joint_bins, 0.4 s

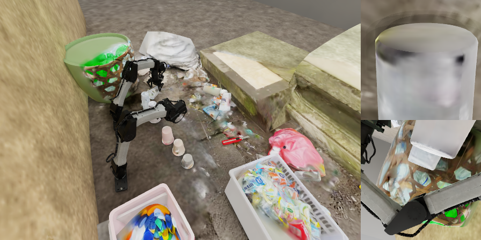R joints 23 115 100 -63 -72 81, 316 74 242, -31 90 -30, -84 -40 -36, 93. L joints 36 135 117 -80 2 -8, 346 477 55, -10 -10 -99, 70 -72 1, 94. Camera 251 -718 1034, 17 62 -77, 96 -27 0

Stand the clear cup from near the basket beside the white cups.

82 63 88 108 162 90 254 128 128 126 130 128 127 255
